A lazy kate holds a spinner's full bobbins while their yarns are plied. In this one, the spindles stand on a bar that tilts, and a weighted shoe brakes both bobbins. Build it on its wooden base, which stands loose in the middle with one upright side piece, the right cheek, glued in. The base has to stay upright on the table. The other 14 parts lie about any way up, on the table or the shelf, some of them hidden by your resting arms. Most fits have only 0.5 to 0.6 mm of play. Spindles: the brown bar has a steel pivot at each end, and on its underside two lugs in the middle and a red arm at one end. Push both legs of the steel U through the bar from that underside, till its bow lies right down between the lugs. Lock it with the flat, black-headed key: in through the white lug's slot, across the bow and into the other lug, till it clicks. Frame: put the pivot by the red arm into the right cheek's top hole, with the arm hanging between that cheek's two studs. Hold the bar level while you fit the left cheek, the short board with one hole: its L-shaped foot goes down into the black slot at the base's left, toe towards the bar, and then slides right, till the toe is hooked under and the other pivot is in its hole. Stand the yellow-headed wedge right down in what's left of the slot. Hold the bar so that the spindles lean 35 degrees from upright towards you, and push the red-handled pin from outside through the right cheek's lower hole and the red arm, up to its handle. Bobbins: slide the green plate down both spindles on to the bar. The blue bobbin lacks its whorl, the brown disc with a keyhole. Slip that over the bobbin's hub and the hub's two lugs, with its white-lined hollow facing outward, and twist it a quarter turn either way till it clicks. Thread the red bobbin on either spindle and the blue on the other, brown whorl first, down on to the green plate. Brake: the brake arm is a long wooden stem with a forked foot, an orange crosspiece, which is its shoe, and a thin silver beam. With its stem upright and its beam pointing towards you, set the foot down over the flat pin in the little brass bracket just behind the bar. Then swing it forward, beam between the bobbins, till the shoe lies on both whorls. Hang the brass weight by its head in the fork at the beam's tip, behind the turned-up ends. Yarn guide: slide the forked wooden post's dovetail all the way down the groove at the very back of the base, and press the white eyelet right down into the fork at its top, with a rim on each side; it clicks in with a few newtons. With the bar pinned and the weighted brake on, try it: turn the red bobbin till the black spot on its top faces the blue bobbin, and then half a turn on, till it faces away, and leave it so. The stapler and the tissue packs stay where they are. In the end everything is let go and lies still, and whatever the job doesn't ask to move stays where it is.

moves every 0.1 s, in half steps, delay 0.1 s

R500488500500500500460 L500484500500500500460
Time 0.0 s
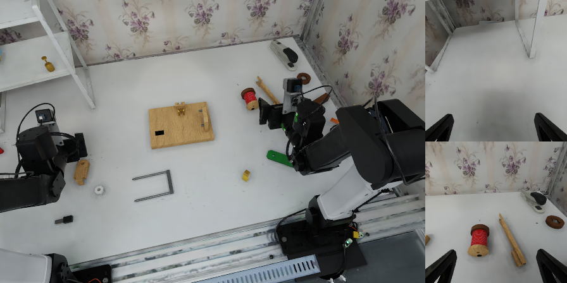C558 R547653385479520596598506520094 L394662355464547581593516532094

R500476500500500500460 L500466500500500500460
R502450502500502502460 L504430501500500500460
R503428505501502504480 L507396507502502500478
R514442513486510508489 L544408492491502494487
R524472513467516514500 L581446471476502487500
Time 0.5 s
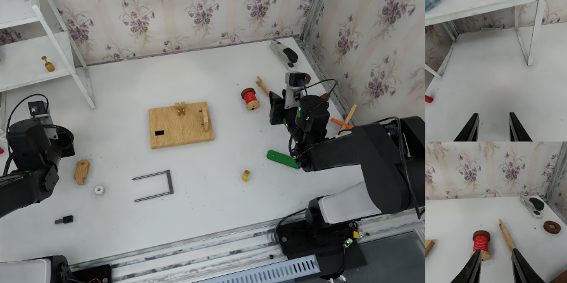C558 R547645385479519596598506520036 L395651356465546582594516532034

R538516514443524520500 L619508442459500480500
R549544510428532523500 L627546423447494478500
R556562505420538525500 L625558414445488479500
R557566499417540527500 L619552411447484480500
R560572493413542528500 L614546414449482482500
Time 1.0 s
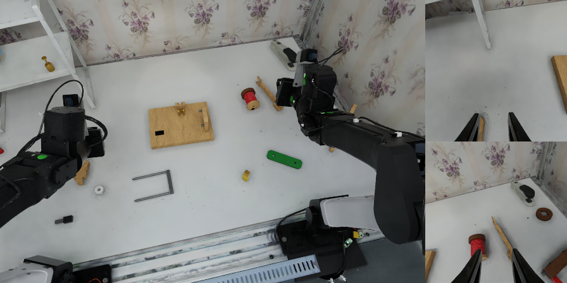C558 R553642390488544589598521502036 L423650348479565573598510519033

R559574489413542528500 L612546414450480482500
R556568484413542528500 L612544414450480482500
R550562481415542530500 L612540416452480483500
R547556477417540531500 L611536420454482483500
R544552474416540533500 L615534420454484483500
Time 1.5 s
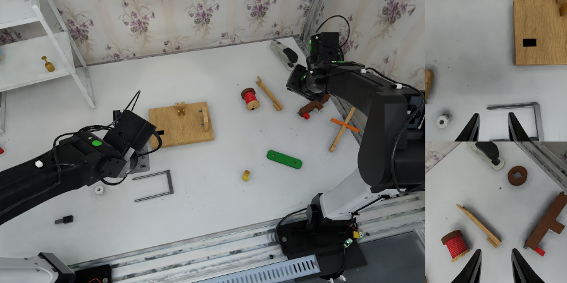C558 R566653395499583556587528460036 L455658334489587547598503518033

R540550471416540533500 L604534426458486484500
R537548468416540533500 L592532434460486486500
R532542463419538531500 L555540456469486492500
R528536459421536531500 L530546473478488496500
R521528453430532527500 L507534485488492500500
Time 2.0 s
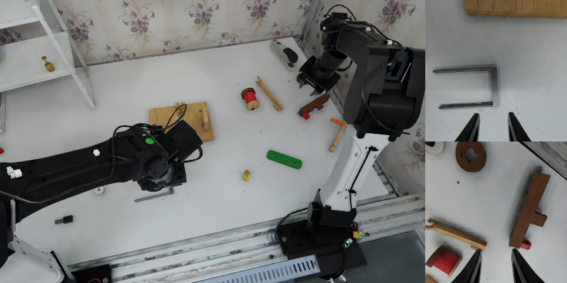C558 R576661398491598516570517430036 L473666324496596528598498522033

R515522452436528524500 L500518490494494501500
R508514451445522522500 L493508493496496501500
R503508454453518519500 L491508492495496503500
R498502457465512514500 L489508492495496505500
R493498460474508509500 L490508490495498505500
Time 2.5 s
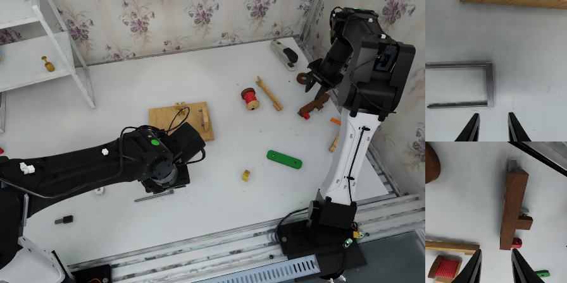C558 R580665398482598494559506419036 L474667324497596527597496523033

R492496468480506506500 L489508492495498505500
R493496474487504506500 L489506492497498506500
R494498478489504506500 L491506494
R494500480489502504500 L493504495
R495500483489502504500 L496502499
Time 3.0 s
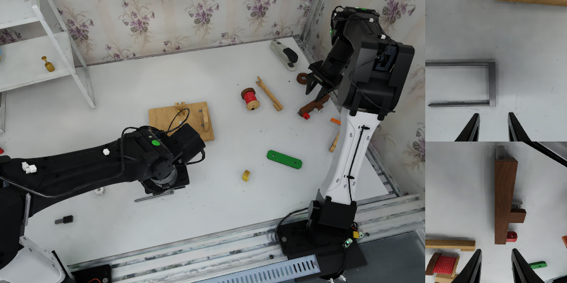C558 R580664395480597489557502418036 L473668324496597525597498524033

R498500489493502503500
R499500494
hold
hold
hold
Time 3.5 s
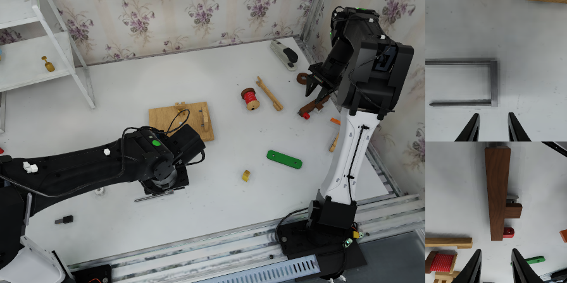C558 R579664393478597485556500417036 L473668323495597525597499525033

hold
R496514497
R491526494
R491524496
R491520504
R492516511509498498500
R492518509509498498500
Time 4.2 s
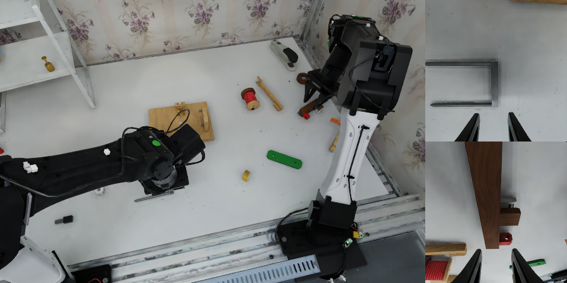C558 R579669391478596482556498417036 L473668323495597525597499525033

R492510509508498500500
R492504511509496498500
R492504511509496498500
R491508506509498498500
R489510506506496499500
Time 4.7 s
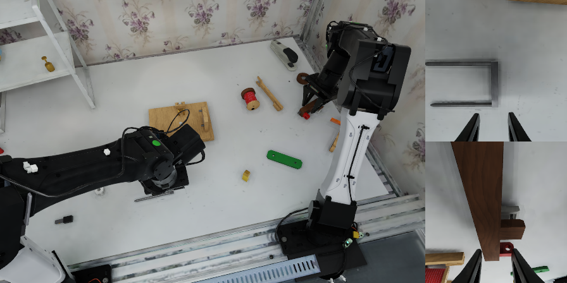C558 R579674390477596482555498417036 L473668323495597525597499525033

R488506508509496498500
R489498512509496498500
R490496510509496498500
R490490510509496498500
R490490508507498497500
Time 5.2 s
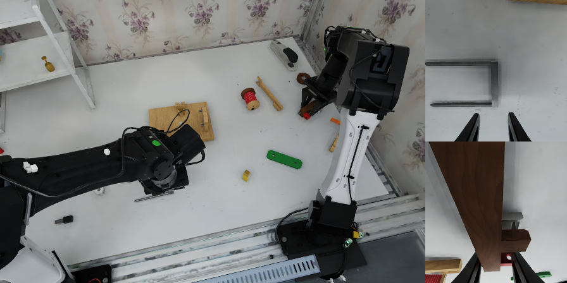C558 R578676390478596483555498417036 L473668323495597525597499525033

R491488506506498499500
R491488506506496499500
R493488507506496499500
R495486507506498499500
R499488506
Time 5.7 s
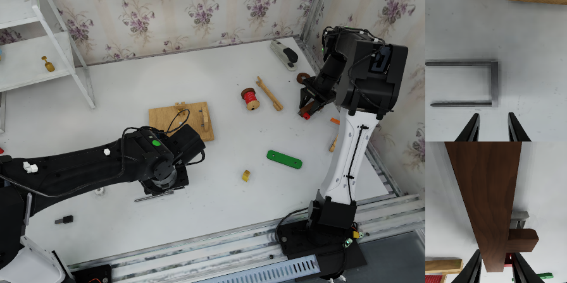C558 R577676391478596484556499417036 L473668323495597525597499525033

R502492502
hold
hold
hold
R500502500498500500465
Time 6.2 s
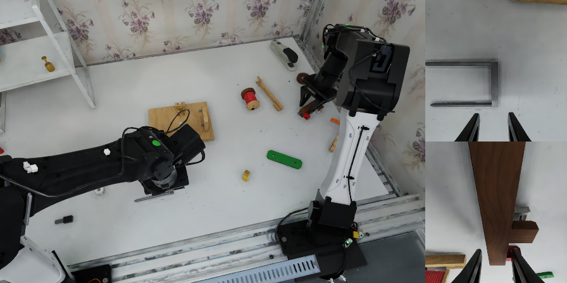C558 R577674391478597486556500417036 L473668323495597525597499525033

R500502500498500500465
R500502500500500500483
R500502500500500500482
R500502500500500500482
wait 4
L498512508
L497526514502498498500
L497526514
L496532511
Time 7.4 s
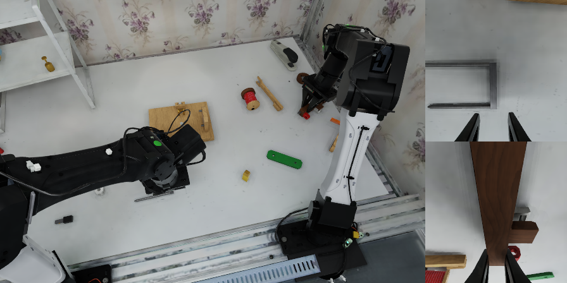C558 R577674391478597486556500417019 L474670324495597526597498525033

L490534508
L488536508
L488528508
L490524508
L490522508
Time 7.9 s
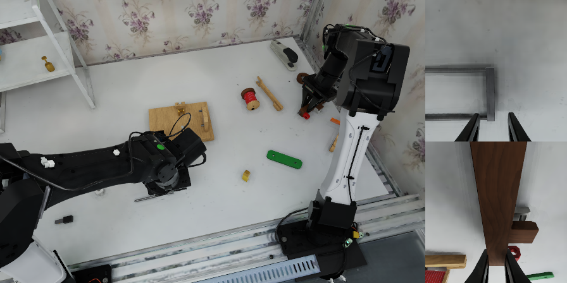C558 R577674391478597486556501417019 L474674325496596526597498525033

L487526506
L485530503
L485528503
L487522504
L489516504
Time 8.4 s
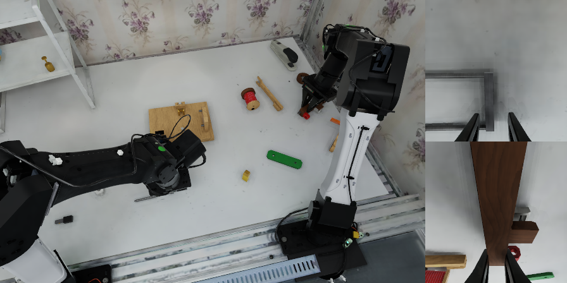C558 R577674391478597486556501417019 L474677326496596526597498525033

L487512502
L488512500
L486512499
L486512497
L488510498
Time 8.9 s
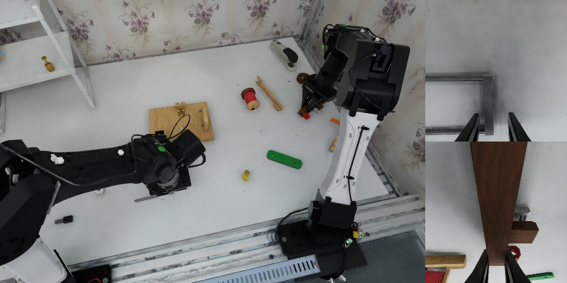C558 R577674391478597486556501417019 L473677327496596527597497525033

L494506499
hold
hold
hold
hold
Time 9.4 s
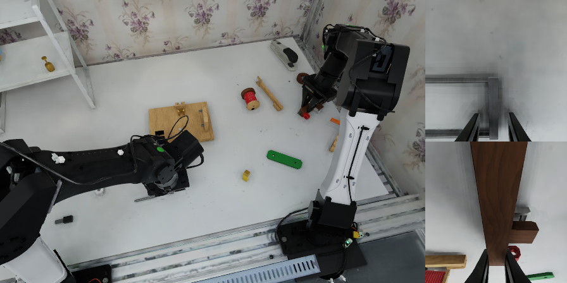C558 R577674391478597486556501417019 L472678327495596526597498525033

L500500498498500500468
L500500498498500500468
L500500498498500500487
L500500498498500500492
L500500498498500500492
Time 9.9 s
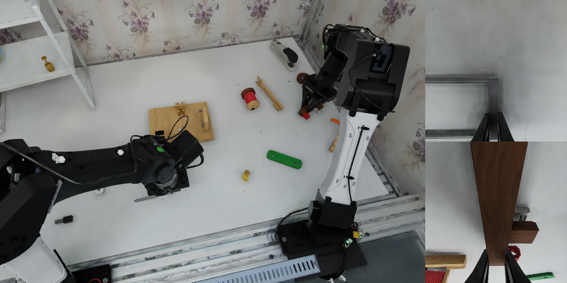C558 R577674391478597486556501417019 L472678327495596526597498525010

L500500498498500500492
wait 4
R500486498
R500474500 L500500500
R495456507506494501490
R487438516511488504490
R470422541529472508490
R454410560544456513490
R435404571558442515490
R427404582566434517490
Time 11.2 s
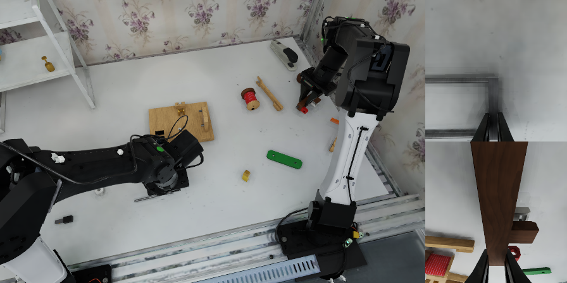C558 R573668394476597491566509425019 L472678327495597526597498525010

R424408587572430516490
R424410589577426515490
R422408587581426514490
R419404584583426512490
R416404577586426510490 L500488500
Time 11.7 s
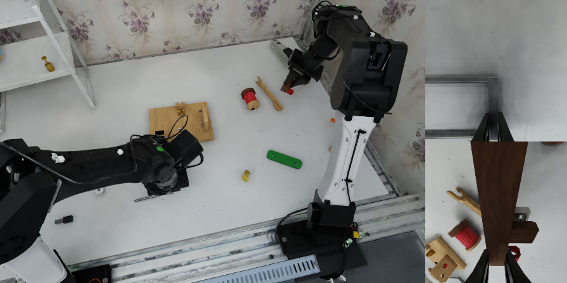C558 R558656406464592514587538470019 L472678327495597526597498525010

R413406571584424510490 L500476500
R413406562584426508490 L502462500
R411404558588426507490 L502450502
R411400548591428505490 L508422512508500491492
R408394545593428504490 L510400520511500486492
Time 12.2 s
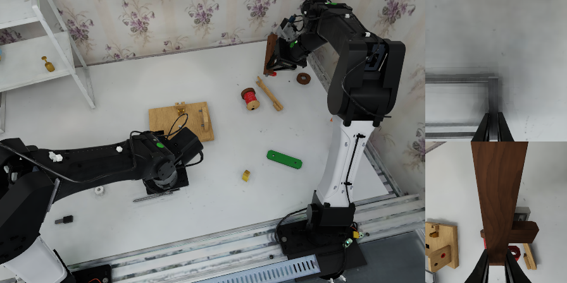C558 R543648412450581530586544525019 L472676326495597522597499525010

R408390541597430505490 L515364529515500474492
R410390535599430503490 L519342538517502465492
R410394523599432503490 L523328541519502457492
R411392517601432503490 L523322539517504452492
R413392510603434504490 L529324540516506448492
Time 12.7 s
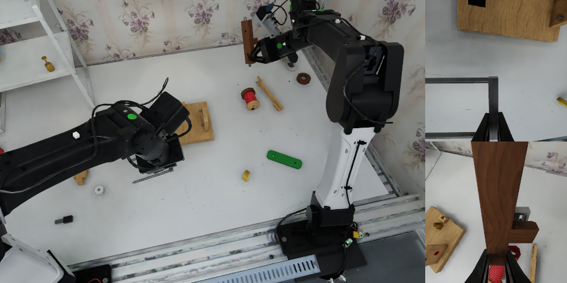C558 R528640414435565540566523571019 L475649334516594530593475527010

R414390504605434504490 L531326539517506444492
R416392492607436503490 L537326542520508439492
R417392486609438503490 L541322543521508433492
R419396474611440505490 L545320550525508425492
R423398469611442505490 L550316557529508416492
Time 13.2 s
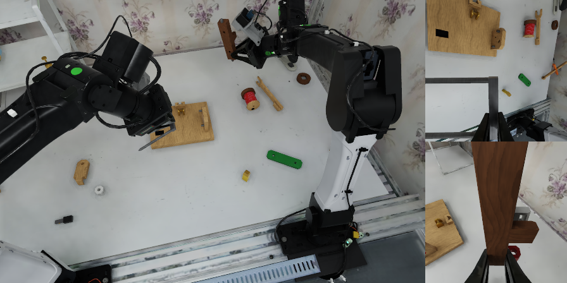C558 R515635411422548540539487591019 L478623344544582536580446525010

R428404460613444506490 L555330562532508410492
R431406454613444506490 L560338567534508407492
R435412445615446508490 L560356558535508413492
R438416439616448510490 L553380551533506423492
R444424432616450510490 L545398539531506437492
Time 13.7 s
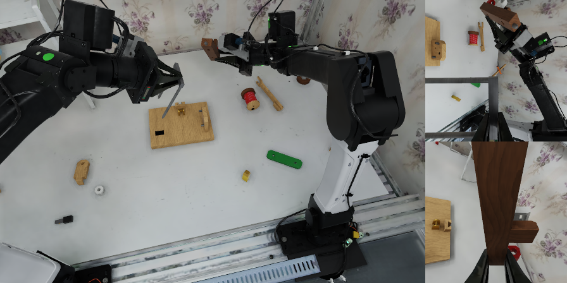C558 R503632402410529532510442581019 L485604357575549543546413519010

R447430427616452512490 L536406534531504445492
R455434426613456514490 L529416528531504455492
R462442423611458515490 L522430525528504461492
R471446431601464515490 L519440520525502466492
R476450436593468516490 L515444517522502470492
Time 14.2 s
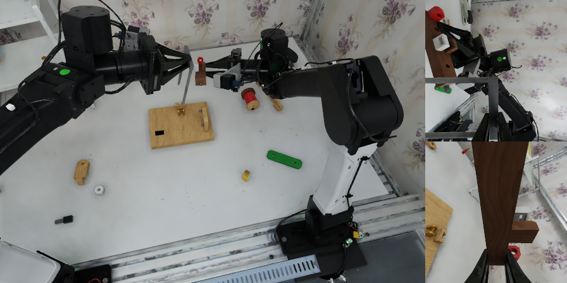C558 R495632389402512517496409541019 L489598363585525546522403513010

R481456450577476513490 L514448513521502474492
R486464459565480513490 L512450511523502476492
R490466476547486509490 L510454510523502476492
R492466486535492509490 L511456508521502476492
R495470495525494507490 L511458508521500476492
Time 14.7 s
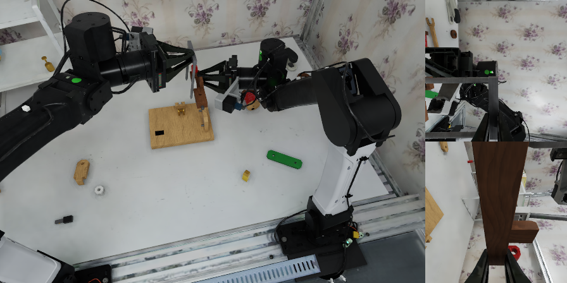C558 R492630380400503507497400509019 L491598366588514546510401510010

R494474497519496506490 L509458506521500476492
R494478499515496505490 L507466503520500479492
R496480499513498505490 L506474501520500483492
R496482499511498504490 L505472497519502487492
R496484501509498504490 L505470497516502489492
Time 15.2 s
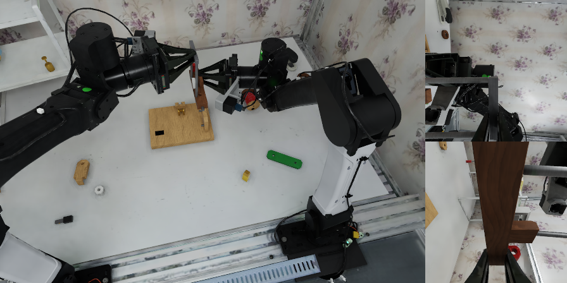C558 R492628380400502506499400504019 L491599367588506547503400507010

R496488501506498503490 L505472497514500492492
R498492502 L505476497511500494492
R497494504 L503478496511500494492
R499496504 L503478496509500494492
L503480496509500496492
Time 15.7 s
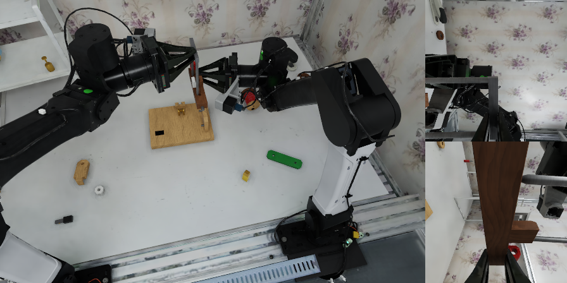C558 R491626380400500505500400499019 L492597367589503546501400504010

L503484496507500495492
R500506502 L503486496505500497492
R500506502 L502488498
R500506502 L502488498
R502506502 L502490498
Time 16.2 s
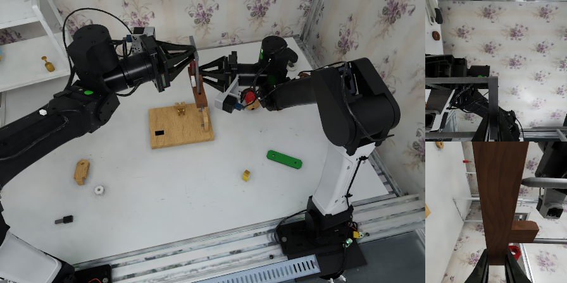C558 R491626380400499504501400499019 L492596367589500546500400502010

R502504502 L500492498
R502504502 L500492500
R502504502 L500494500
R502504502 L500494500
R502504500 L500494500
L500494500
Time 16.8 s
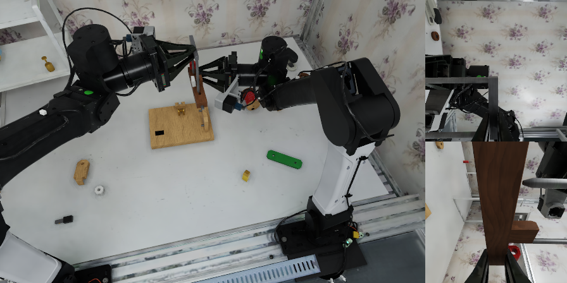C558 R491626380400500504500400500019 L492596367589500546499400501010

L500494500
L500494500
L500494500
L500494500
L500494500
L500496500
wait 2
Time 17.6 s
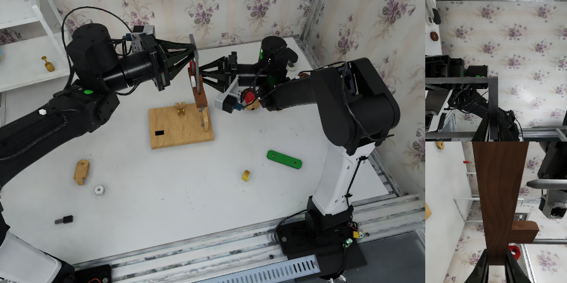C558 R491626380400500504500400500019 L492595367589500546499400501010

hold
L502502498502500500492
L504504499504502501492
L504506499
L504508499
L504512499
L504516499
L504518499
L504520499
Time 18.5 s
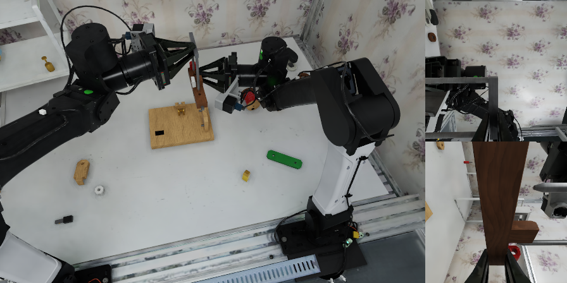C558 R491626380400500504500400501019 L492594367589498546499400499010

L504522499
L504522499
L504522499
L504522499
L504522501
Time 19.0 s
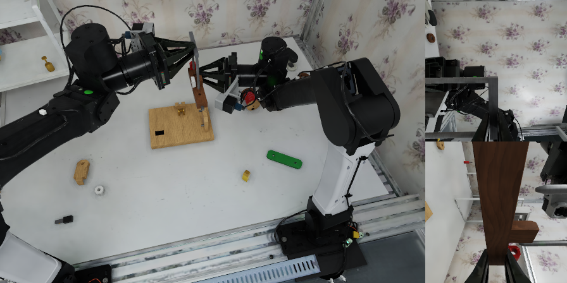C558 R491626380400500504500400501019 L492594367589498546499400498010

L504518501
L502510500
hold
hold
hold
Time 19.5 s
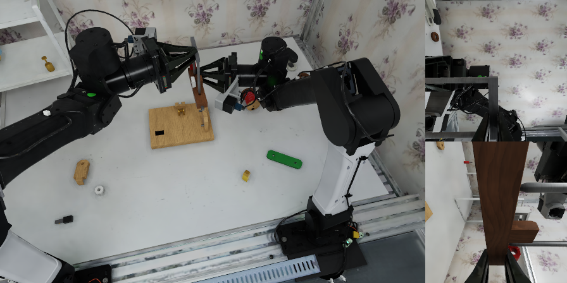C558 R491626380400500504500400501019 L492597367589499546500400499010

hold
L500500500
L500502500
L498504500
L498506500
L498506502
L498506502
L498506502
L496508501
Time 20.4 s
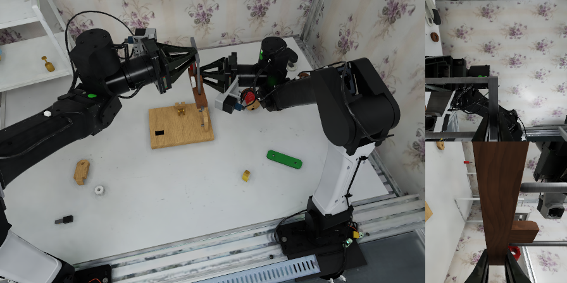C558 R491626380400500504500400501019 L492598367589499546499400499010

L497506504
L497504504
L497504504
L497504504
hold
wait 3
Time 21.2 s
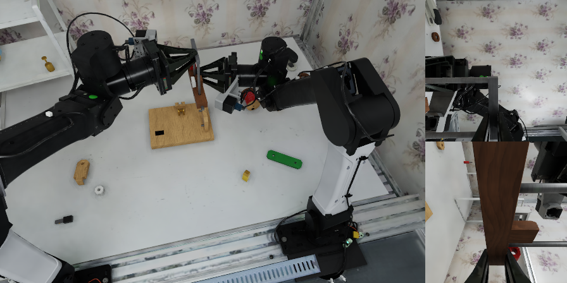C558 R491626380400500504500400501019 L492598367589499546500400499010

hold
L500504500
L498506502
L498510502
L498512502
L498514502
L497516504
L497516504
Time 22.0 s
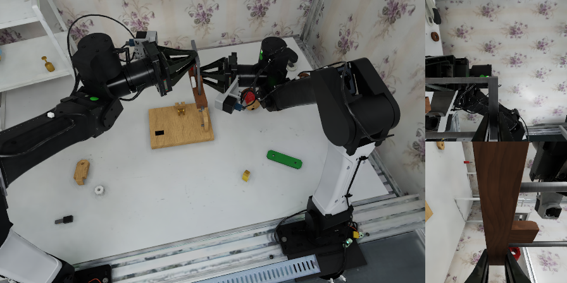C558 R491627380400500504500400501019 L492599367589498545499400498010

L497514504
L497514504
L497514504
L497514504
L497514504
